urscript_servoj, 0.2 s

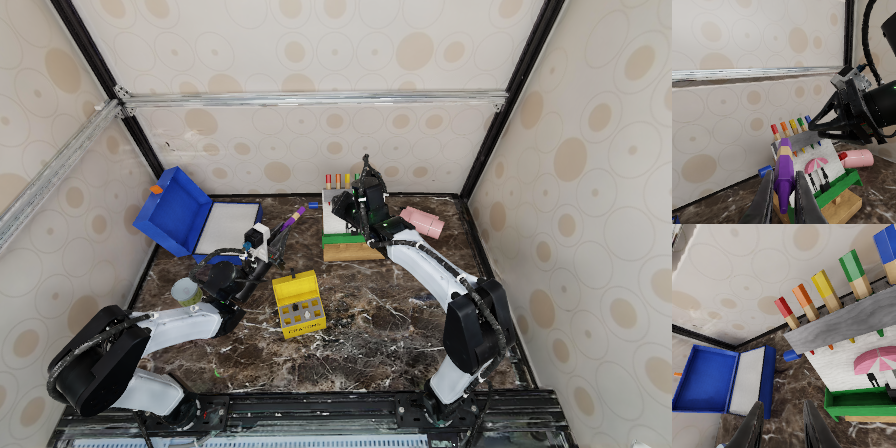R joints 27 96 80 -11 0 48, 460 -74 280, 80 40 -44, 1 -74 -67, 30. L joints -35 84 32 67 -2 6, 350 67 301, 81 -53 25, -52 -85 -9, 15. Camera -127 -55 897, 64 -1 -77, -1 -100 0
servoj([0.4740, 1.6669, 1.3914, -0.1845, 0.0049, 0.8368]) # right
rq_move(175) # right
servoj([-0.6089, 1.4722, 0.5508, 1.1723, -0.0351, 0.1014]) # left
rq_move(215) # left

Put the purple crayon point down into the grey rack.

servoj([0.5168, 1.6019, 1.3794, -0.2294, -0.0996, 1.0858]) # right
rq_move(174) # right
servoj([-0.6064, 1.4856, 0.5397, 1.1983, -0.0198, 0.1084]) # left
rq_move(255) # left
